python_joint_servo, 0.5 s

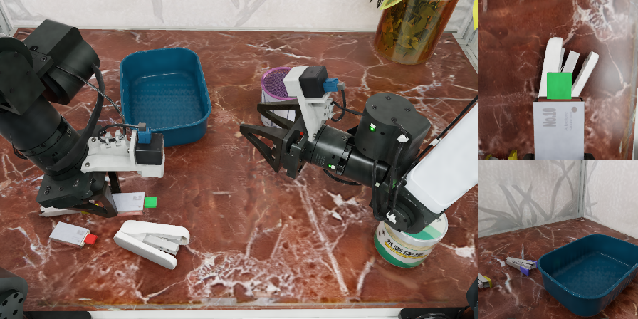R joints 39 97 17 79 -19 0, 262 -16 160, 51 86 -1, 86 -51 -1, 50. L joints -25 62 46 -65 17 61, 146 181 122, 1 -34 -94, -100 -3 0, 30. Camera -164 24 571, 65 -2 -76, -1 -100 2
right.servo_j([0.688, 1.698, 0.299, 1.375, -0.339, 0.003])
right.gripper.move(0.050)
left.servo_j([-0.443, 1.076, 0.803, -1.133, 0.301, 1.073])
left.gripper.move(0.030)

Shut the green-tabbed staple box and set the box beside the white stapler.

right.servo_j([0.688, 1.698, 0.297, 1.375, -0.339, 0.003])
left.servo_j([-0.386, 1.157, 0.536, -0.982, 0.380, 1.617])
left.gripper.move(0.028)
